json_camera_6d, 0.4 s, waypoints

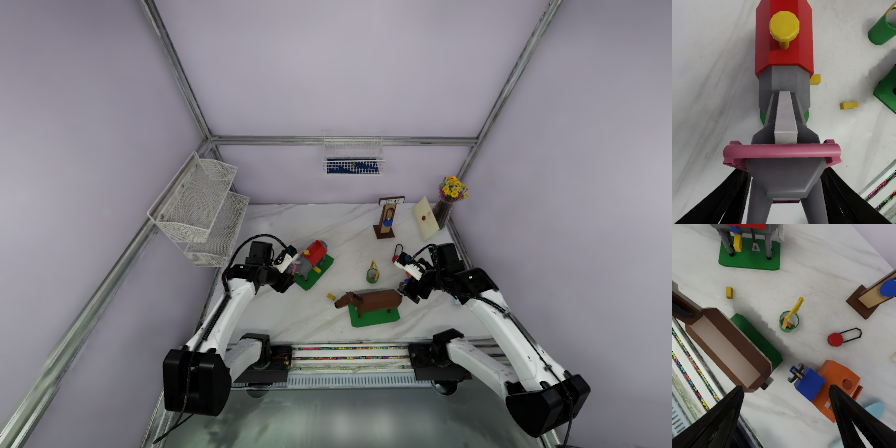R 245 193 760, -42 22 88, 59 -67 45, 85. L -185 193 819, 30 24 92, 79 49 -38, 64. Camera 892, 1 -63 -77
{"right": {"position": [0.245, 0.193, 0.760], "rotation": [-0.693, -0.705, -0.153, 0.588, -0.675, 0.445], "gripper": 0.085}, "left": {"position": [-0.185, 0.193, 0.819], "rotation": [0.540, -0.841, 0.039, 0.786, 0.488, -0.379], "gripper": 0.064}}

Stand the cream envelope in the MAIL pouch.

{"right": {"position": [0.292, 0.174, 0.801], "rotation": [-0.530, -0.828, -0.184, 0.721, -0.554, 0.416], "gripper": 0.045}, "left": {"position": [-0.197, 0.187, 0.784], "rotation": [0.535, -0.843, 0.043, 0.790, 0.482, -0.378], "gripper": 0.064}}
